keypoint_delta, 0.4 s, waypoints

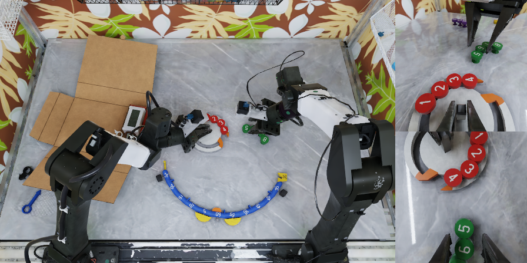R 174 815 389, -50 86 8, 11 -3 99, 39. L 33 817 376, 87 34 35, 37 1 -93, 11. Camera 854, 0 91 41, 100 0 0

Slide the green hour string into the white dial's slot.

R496512501500500499499503490 L500500500496500510504500491
